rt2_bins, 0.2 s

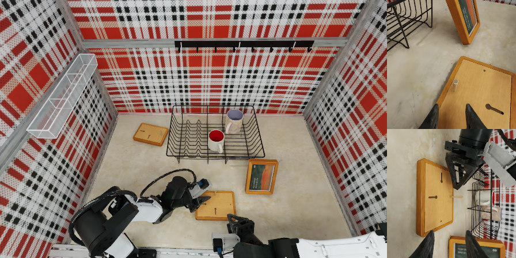R 119 -64 118, 72 45 -52, 58 2 82, 39. L 239 21 62, 37 -78 -50, -90 -43 0, 34. Camera -91 42 887, 64 4 -77, 4 -100 -2

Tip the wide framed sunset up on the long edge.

0 128 128 128 128 128 128 82 132 119 120 128 128 128 158
